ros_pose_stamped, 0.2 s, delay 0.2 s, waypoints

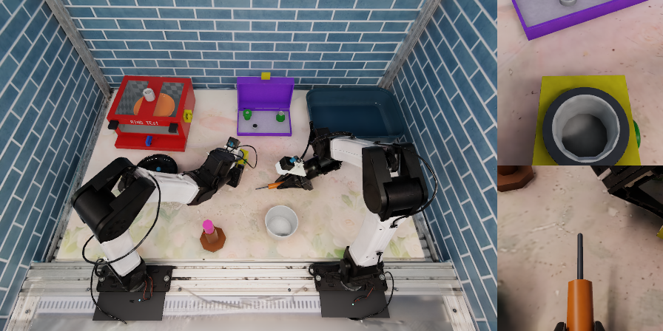R 274 -119 62, -17 81 -56, 98 21 0, 15. L 354 29 48, 71 -34 -61, -43 -90 0, 50. Camera -118 -8 833, 51 -1 -86, -1 -100 1
right_pose: {position: {x: 0.2738, y: -0.1189, z: 0.0624}, orientation: {x: -0.557, y: -0.686, z: -0.295, w: 0.364}}
right_gripper: {position: 0.0153}
left_pose: {position: {x: 0.3544, y: 0.0290, z: 0.0476}, orientation: {x: 0.875, y: -0.200, z: 0.430, w: 0.098}}
left_gripper: {position: 0.0499}

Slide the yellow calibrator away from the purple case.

right_pose: {position: {x: 0.2735, y: -0.1188, z: 0.0626}, orientation: {x: -0.560, y: -0.684, z: -0.295, w: 0.362}}
right_gripper: {position: 0.0000}
left_pose: {position: {x: 0.3089, y: 0.0416, z: 0.0645}, orientation: {x: 0.821, y: -0.345, z: 0.419, w: 0.174}}
left_gripper: {position: 0.0089}
